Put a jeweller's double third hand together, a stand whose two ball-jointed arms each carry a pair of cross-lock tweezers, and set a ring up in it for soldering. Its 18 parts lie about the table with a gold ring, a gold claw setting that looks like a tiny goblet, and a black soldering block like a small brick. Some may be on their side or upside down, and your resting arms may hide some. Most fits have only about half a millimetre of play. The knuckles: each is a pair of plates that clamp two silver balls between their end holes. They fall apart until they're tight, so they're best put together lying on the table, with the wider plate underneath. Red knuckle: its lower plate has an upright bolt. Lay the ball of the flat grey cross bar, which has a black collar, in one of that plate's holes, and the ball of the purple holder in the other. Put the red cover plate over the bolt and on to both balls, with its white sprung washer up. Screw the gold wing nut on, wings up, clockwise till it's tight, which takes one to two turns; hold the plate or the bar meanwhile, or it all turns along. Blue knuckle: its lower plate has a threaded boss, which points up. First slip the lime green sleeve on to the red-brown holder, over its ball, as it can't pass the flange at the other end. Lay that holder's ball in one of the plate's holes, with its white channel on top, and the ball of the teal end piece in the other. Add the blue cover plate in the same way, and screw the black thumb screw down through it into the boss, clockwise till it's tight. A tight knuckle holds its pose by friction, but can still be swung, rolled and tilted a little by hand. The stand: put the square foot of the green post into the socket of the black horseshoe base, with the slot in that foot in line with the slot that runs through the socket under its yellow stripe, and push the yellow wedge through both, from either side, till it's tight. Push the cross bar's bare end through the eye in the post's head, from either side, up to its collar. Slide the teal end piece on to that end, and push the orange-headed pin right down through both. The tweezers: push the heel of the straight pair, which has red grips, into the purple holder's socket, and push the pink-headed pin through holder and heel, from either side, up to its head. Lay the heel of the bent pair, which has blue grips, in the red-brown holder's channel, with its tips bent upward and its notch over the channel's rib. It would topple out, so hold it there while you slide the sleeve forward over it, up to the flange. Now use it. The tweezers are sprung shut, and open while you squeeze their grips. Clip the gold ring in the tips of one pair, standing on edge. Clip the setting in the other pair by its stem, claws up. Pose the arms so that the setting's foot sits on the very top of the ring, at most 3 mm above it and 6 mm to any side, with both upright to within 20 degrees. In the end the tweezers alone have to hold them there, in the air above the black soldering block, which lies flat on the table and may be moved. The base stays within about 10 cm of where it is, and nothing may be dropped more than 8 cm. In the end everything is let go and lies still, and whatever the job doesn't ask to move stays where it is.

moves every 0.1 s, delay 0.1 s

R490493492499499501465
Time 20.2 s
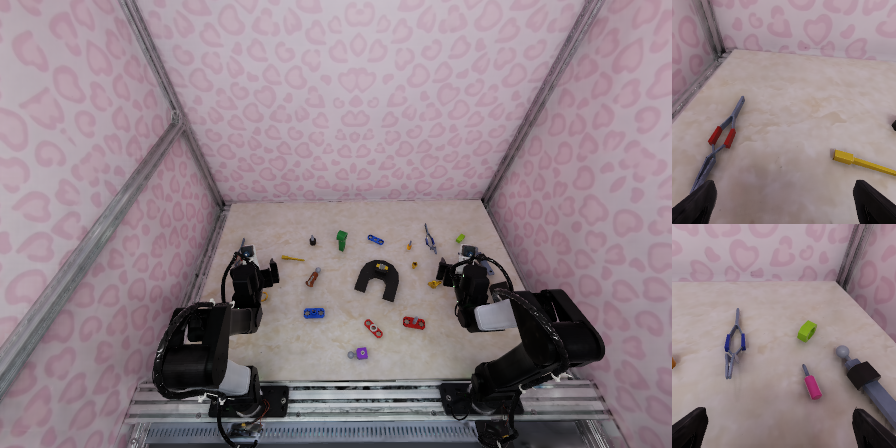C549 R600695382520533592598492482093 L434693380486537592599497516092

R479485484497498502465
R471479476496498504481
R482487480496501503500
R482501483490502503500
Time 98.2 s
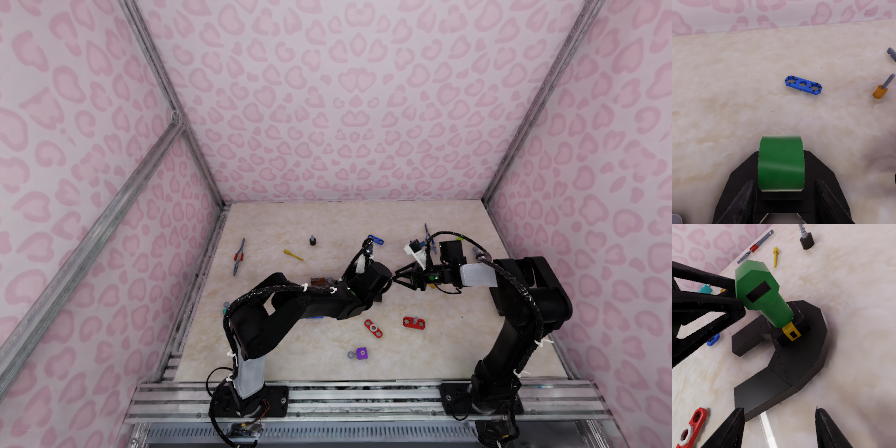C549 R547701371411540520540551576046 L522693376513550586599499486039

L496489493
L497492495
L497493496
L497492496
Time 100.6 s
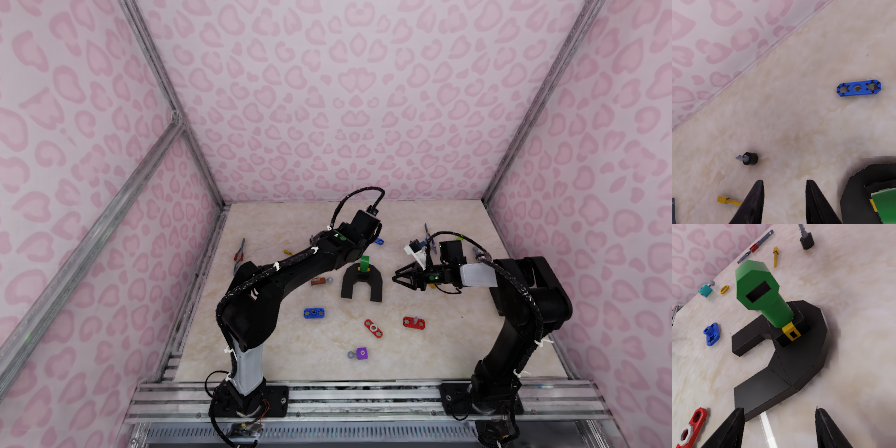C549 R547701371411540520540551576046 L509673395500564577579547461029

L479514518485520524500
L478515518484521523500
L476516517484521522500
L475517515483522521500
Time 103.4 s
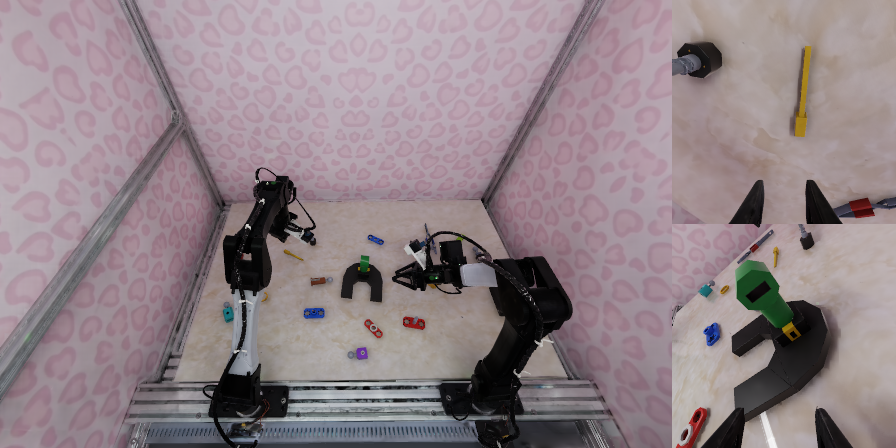C549 R547701371411540520540551576046 L453697408496599510455507411029

L498525490490504495500
L499524490490503496500
L500520491491503496500
L501518491492502496500
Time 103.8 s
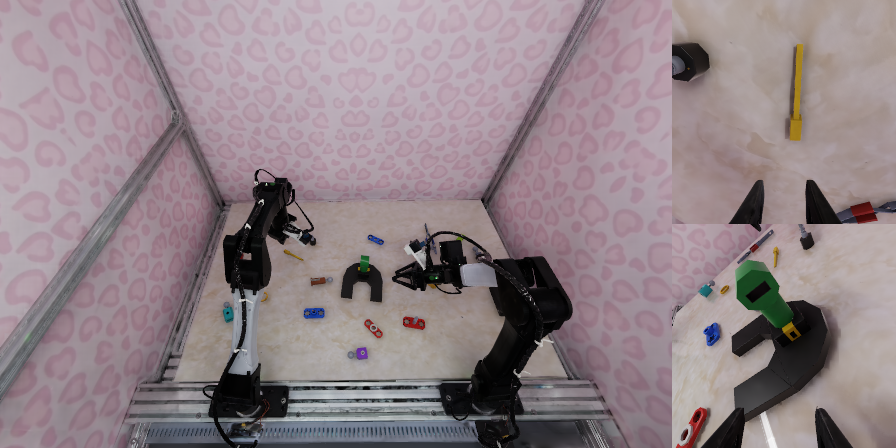C549 R547701371411540520540551576046 L452699407496600507453504412029

L501517492492502495500
L501516493493501495500
L501516493493501495500
L501513494494501496500
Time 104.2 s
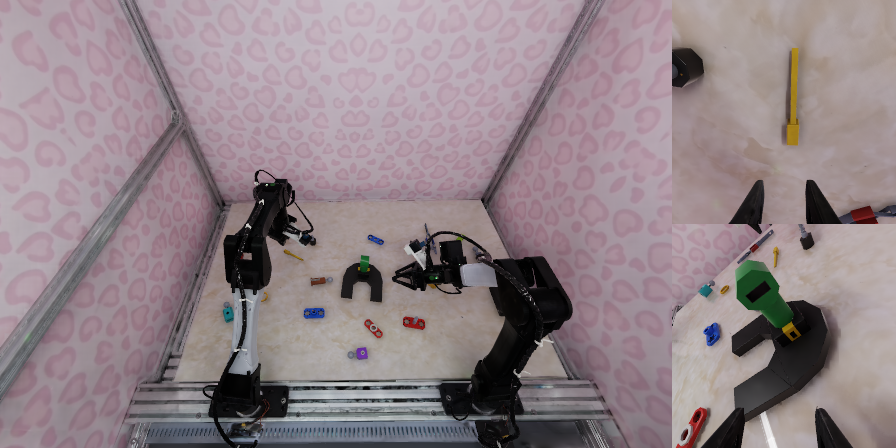C549 R547701371411540520540551576046 L452701406497600504453503412029

L501507496496501498500
L502500498
L502497500
L501498500
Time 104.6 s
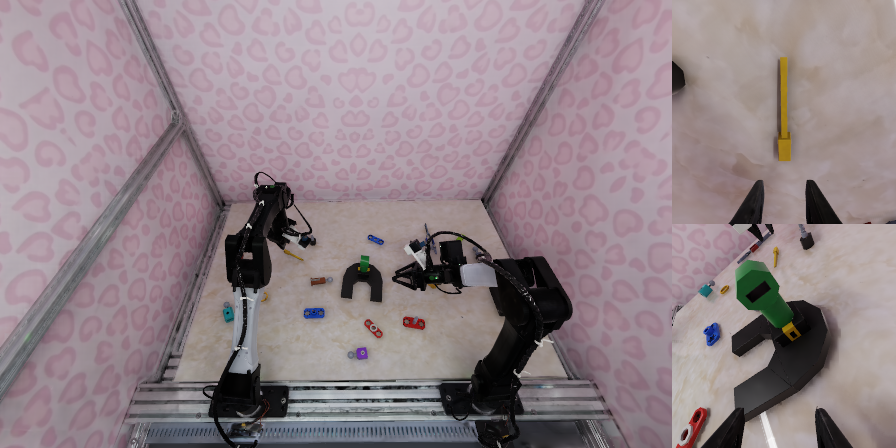C549 R547701371411540520540551576046 L452704405500600500452500412029

hold
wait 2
L501509500
L502516500
L502520500
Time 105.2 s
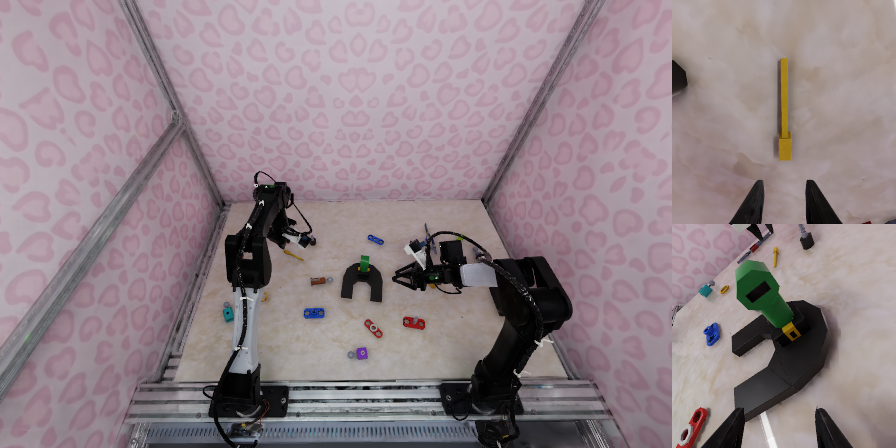C549 R547701371411540520540551576046 L452705405500600499452499412029

L501518502
L501513505503500500500
L500511505503500500500
L501509505503500500500
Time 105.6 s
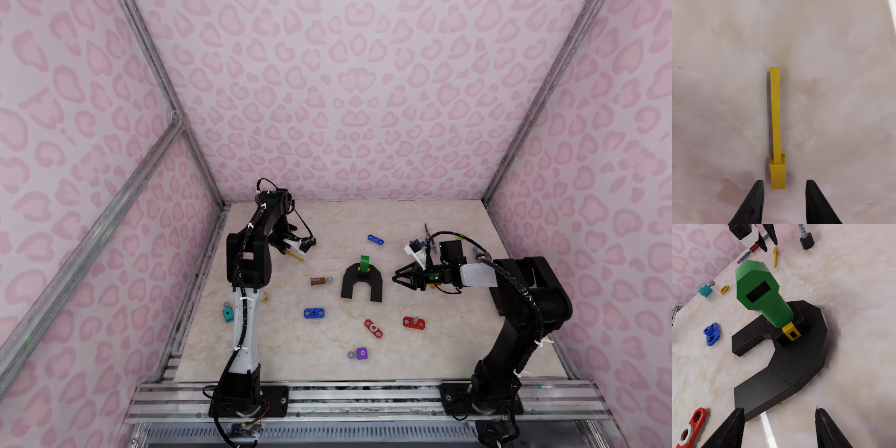C549 R547701371411540520540551576046 L452711404500600497452498412029

L501509504503500500500
L501509503
L500506503
L500503503
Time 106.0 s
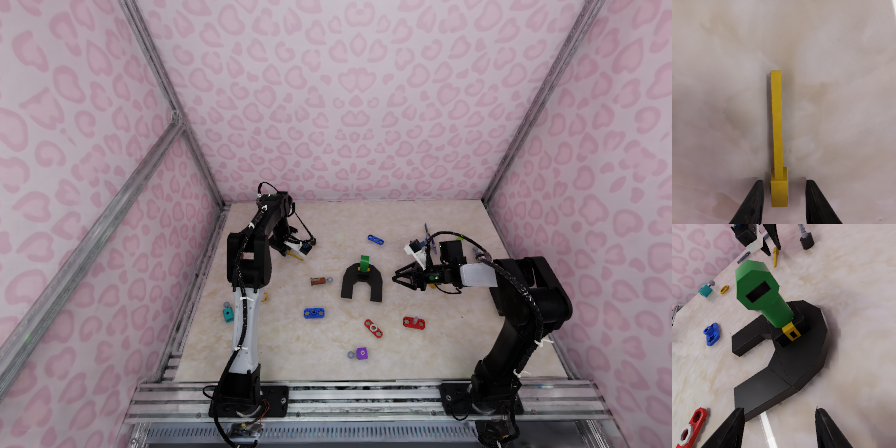C549 R547701371411540520540551576046 L452714404500600498452498412029

L501503503
L501503502
hold
hold
